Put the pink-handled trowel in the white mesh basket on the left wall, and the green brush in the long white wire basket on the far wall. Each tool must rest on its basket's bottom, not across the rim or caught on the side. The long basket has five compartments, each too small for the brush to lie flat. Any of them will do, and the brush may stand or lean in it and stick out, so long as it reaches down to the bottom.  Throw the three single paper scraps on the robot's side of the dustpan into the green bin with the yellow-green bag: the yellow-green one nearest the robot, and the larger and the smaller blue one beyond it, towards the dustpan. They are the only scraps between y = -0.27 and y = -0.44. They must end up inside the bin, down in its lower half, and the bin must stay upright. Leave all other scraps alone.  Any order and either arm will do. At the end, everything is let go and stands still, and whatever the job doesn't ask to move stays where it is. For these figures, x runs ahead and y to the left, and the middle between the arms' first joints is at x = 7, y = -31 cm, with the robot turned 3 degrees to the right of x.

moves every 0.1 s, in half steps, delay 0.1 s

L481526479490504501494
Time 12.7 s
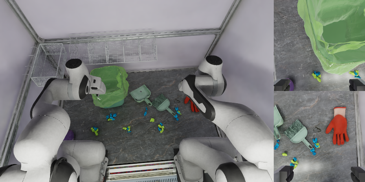C561 R581711365499600499600501500079e581627249 L430713362500600497600500498079e429623249

L462552458478510505500
L434590426462516506493
L416618405451522507500
L404632392444524507490
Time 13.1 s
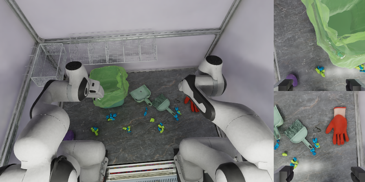C561 R581711365499600499600501500079e581627249 L425719356497599488600502494066e429623251

L400634388442526507500
L399630386440526506492
L399626386440526506500
L397622384440526506493
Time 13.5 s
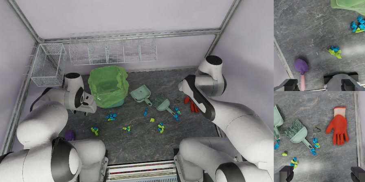C561 R581711365499600499600501500079e581627249 L410737340489592463598504482055e429619262

L395620384440526504500
L395614386454520501500
L395612388468514498500
L410592400482506495500
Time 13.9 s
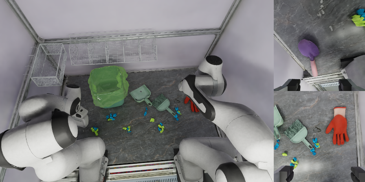C561 R581711365499600499600501500079e581627249 L394752322479579443595504470051e426617280

L425574413490502495500
L455548445494502496500
L478528473
L495518490
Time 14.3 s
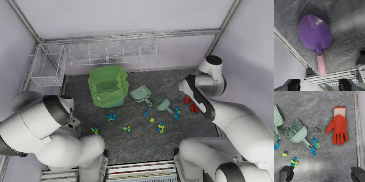C561 R581711365499600499600501500079e581627249 L383761310479576438595501469051e419618290

L500512498
L500510498
L500510498
L500510496
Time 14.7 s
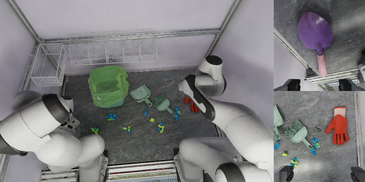C561 R581711365499600499600501500079e581627249 L382762310479576438595500468051e419618291

L500508496
L500506498
hold
hold
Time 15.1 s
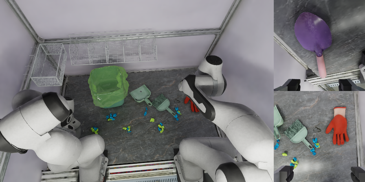C561 R581711365499600499600501500079e581627249 L383763309479576438594499467051e418619292

L496498500
L496498502
L496498502
hold
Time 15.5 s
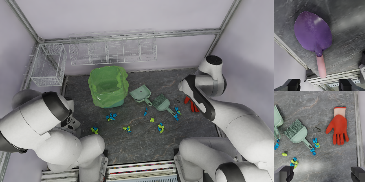C561 R581711365499600499600501500079e581627249 L383763309479576438595499468051e418619293

hold
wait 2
L497526480
L490554459
L489584445
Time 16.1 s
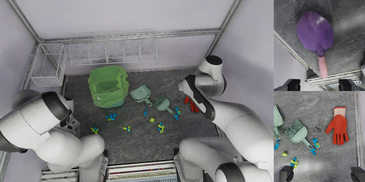C561 R581711365499600499600501500079e581627249 L381764309478576439594501467051e417619294

L492602435
L497592450
L498578466
L495554484
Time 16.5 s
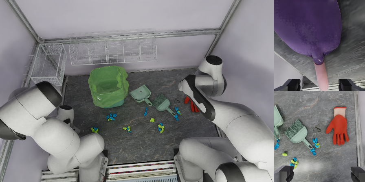C561 R581711365499600499600501500079e581627249 L380776301479577439595501468051e408624305

L492538496
L492524500
L494516502
L496510502
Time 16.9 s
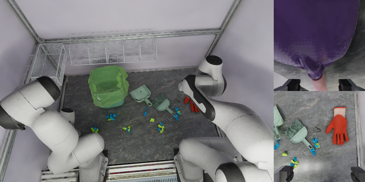C561 R581711365499600499600501500079e581627249 L380781299479576438595500468051e403628313

L496508502
L498506502
L498504502
L498504502
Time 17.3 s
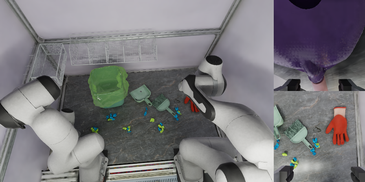C561 R581711365499600499600501500079e581627249 L380782299479576438595500468051e403629314

L498502504
L498502504
hold
hold
hold
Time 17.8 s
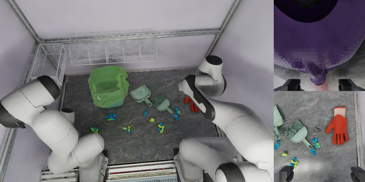C561 R581711365499600499600501500079e581627249 L379782299479576438595500468051e402629315

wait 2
L502500500500502500460
L502500500500502500460
L502500500500502500465
L502500500500500500482
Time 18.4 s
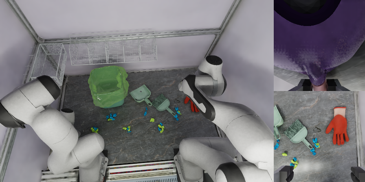C561 R581711365499600499600501500079e581627249 L379782299479576438595500468018e402629315

L502500500500500500482
L502500500500500500482
L513470521
L521440543
L532392574
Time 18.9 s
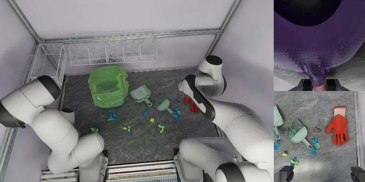C561 R581711365499600499600501500079e581627249 L380782300479576438595500468018e404628313

L537348592
L534316598
L531298592504504498490
L525294586510498497490
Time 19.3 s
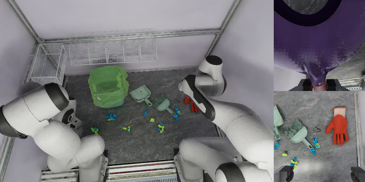C561 R581711365499600499600501500079e581627249 L383766315478574437595502469018e416621301

L521296581516492497490
L519302581520486495490
L517306581522482495490
L517310583522482495490
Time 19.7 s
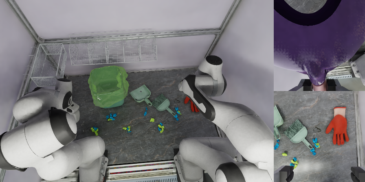C561 R581711365499600499600501500079e581627249 L384738330478579442596508474018e427617277

L517314585520482495490
L515318589518482495490
L515322591518482495490
L510326597518480495490
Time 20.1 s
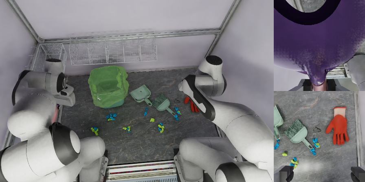C561 R581711365499600499600501500079e581627249 L384712345481585451598513485018e430618267

L508328601518478497490
L499342616518478497490
L492356632516476497490
L479388653514476495490
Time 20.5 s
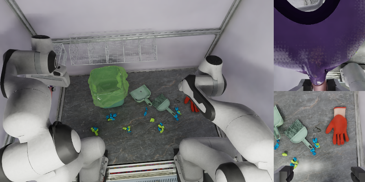C561 R581711365499600499600501500079e581627249 L382688361483591462598517496018e430618270

L468412668512476495490
L457444678510478495490
L449466679508480494490
L453484653504484492490
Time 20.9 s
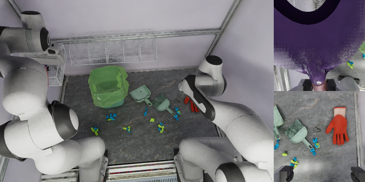C561 R581711365499600499600501500079e581627249 L377676384484594471598520508018e425618287

L456490628503488490490
L473488579501492490490
L488480539499494490490
L500474508499496490490
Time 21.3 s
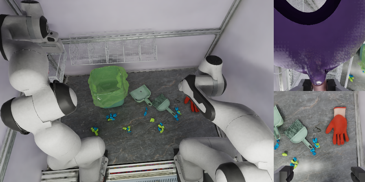C561 R581711365499600499600501500079e581627249 L370678403484595472597520513018e420621305

L506468494501498490490
L509468488501498490490
L509472487501498490490
L507478486500500492490
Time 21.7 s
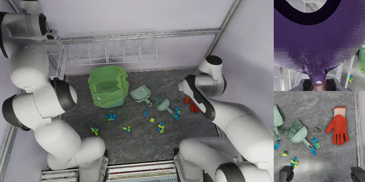C561 R581711365499600499600501500079e581627249 L370676405486595472597519515018e419622308

L505486488500502494490
L503494490
L502498494
L502500496
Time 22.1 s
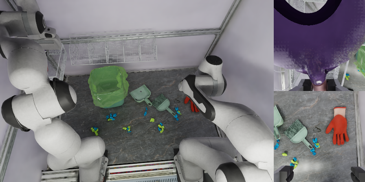C561 R581711365499600499600501500079e581627249 L370674404489595472597516516018e419622308

L502502498
L502502498
L502502496
L500502496
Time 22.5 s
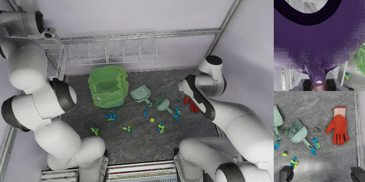C561 R581711365499600499600501500079e581627249 L370674404489595472598516514018e419622308

L500502496
L500502496
hold
hold
hold
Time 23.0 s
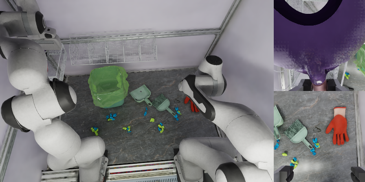C561 R581711365499600499600501500079e581627249 L370674403489595472598515514018e419622307

hold
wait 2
L496526502510500501490
L492550500520500501490
L492572498528498502490
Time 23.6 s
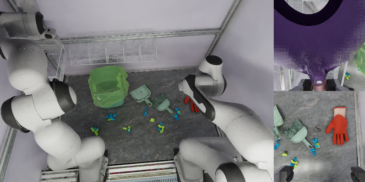C561 R581711365499600499600501500079e581627249 L370675404489596473598516514018e419622306

L495584490532498502490
L499588486530496502490
L503586484524496501490
L505572486516494499490
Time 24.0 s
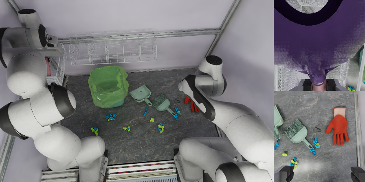C561 R581711365499600499600501500079e581627249 L368687404487598486598515514017e420620301

L507560490510494499490
L504542496508494498490
L502528500506494500490
L500518502506494500490
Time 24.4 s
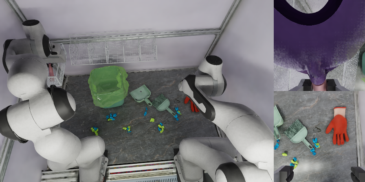C561 R581711365499600499600501500079e581627249 L369697402487599490598514515017e421619299

L500512504504494500490
L500510504504494500490
L498508504504494500490
L498506506504494500490
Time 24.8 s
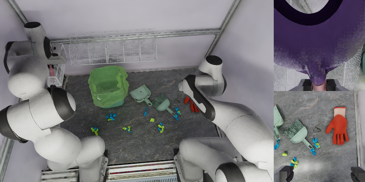C561 R581711365499600499600501500079e581627249 L369699402487599490598514514017e421619299

L498504506504494500490
L498504506504492500514
L498502506504492500514
L498502506504494500514
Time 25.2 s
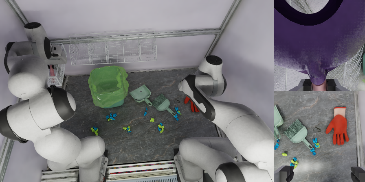C561 R581711365499600499600501500079e581627249 L369699402487599491598514515023e421619299

L498502506
L500502504
L502502504
L504502502
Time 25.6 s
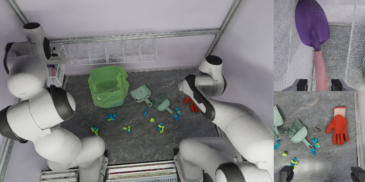C561 R581711365499600499600501500079e581627249 L368699402487599492597514517031e421619299

L504502502
L504502502
hold
hold
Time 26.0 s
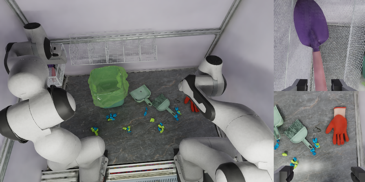C561 R581711365499600499600501500079e581627249 L369699403487599492597514517031e421619299

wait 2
R484536501500484500489 L500464500
R468574502500466500489 L504426500
R444626503500446500484 L510384497
R428664502500432500491 L517354489
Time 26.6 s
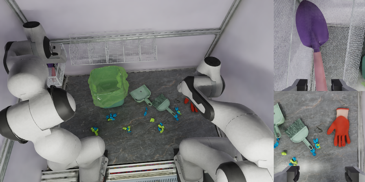C561 R579714365499600500600501508062e582626252 L369696403487599493597514518031e421619298

R420680499498424500484 L523354483498500500540
R420682497498424498500 L525366479496500498540
R432668492498428498495 L519412483496500498533
R443654489498434498505 L513452489494502498512
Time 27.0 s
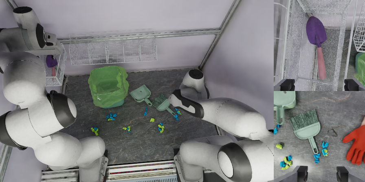C561 R568738365499600501591500542041e583621267 L372676401487599494597514519070e423618293

R462638492496446498500 L506482494494502498500
R478626495498456498500 L504496496494502498500
R490590499498472498500 L504496498494502498500
R498558500498482500500 L502496498494502498500
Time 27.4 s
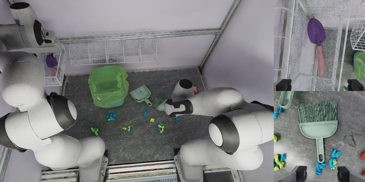C561 R562756363500600501577500564042e580619287 L372672401487599494597514519075e423618291

R500530502498490500500 L502496500
R498512506500494500500 L500496502
R498504508 L498496504
R498504506 L496498504
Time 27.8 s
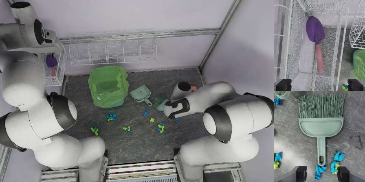C561 R562761363500600500574500567042e578620295 L373672400487599492597514518075e423618292

R500506504 L494498502
R500506502 L494500500
R500506502
hold
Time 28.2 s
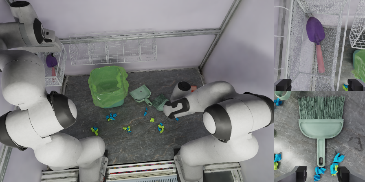C561 R562762363500600500573500568042e578620296 L373672401488599492598514518075e423618293

hold
hold
hold
hold
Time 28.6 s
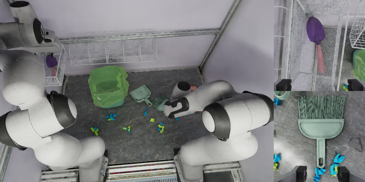C561 R562762363500600500573500568042e577621297 L373672401488599492598513517075e423618293

hold
R500522500
R500548500
R498576498
R498594496
R498600498
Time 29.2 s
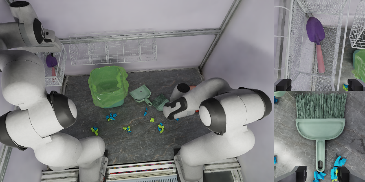C561 R562767364500600501573499568042e576622304 L373672401488599492598513517075e423618293

R496596502
R496576504
R494558506
R496538506
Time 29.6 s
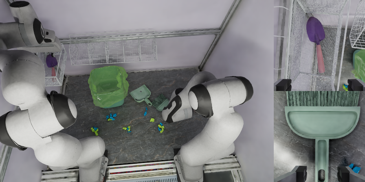C561 R562779363500600500572500569042e572628319 L373672401488599492598513517075e423618293

R496522506
R496514504
R496510504
R496508502
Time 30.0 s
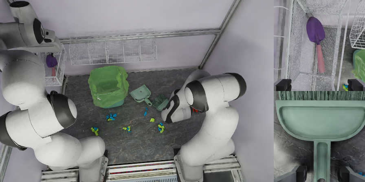C561 R562783363501600500572500569042e570631325 L373672401488599492598513517075e423618293

R498506502
R498506502
R498504500
hold
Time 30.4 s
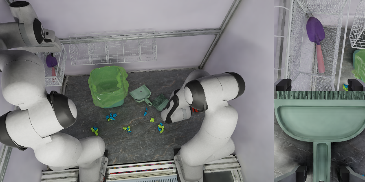C561 R562784363501600500572500569042e570632326 L373672401488599492598513517075e423618293

hold
hold
hold
hold
